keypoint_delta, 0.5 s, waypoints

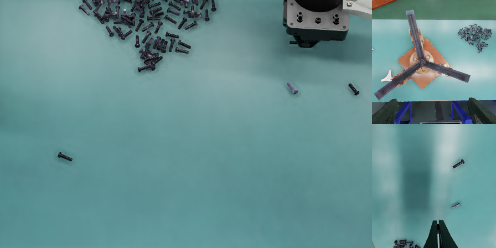R 149 778 515, 1 100 -3, -8 -3 -100, 5. L -313 521 422, 9 88 47, 99 -2 -15, 92. Camera 836, 1 89 46, 100 -1 0

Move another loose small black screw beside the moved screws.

R514535498497500499496501510 L500500500
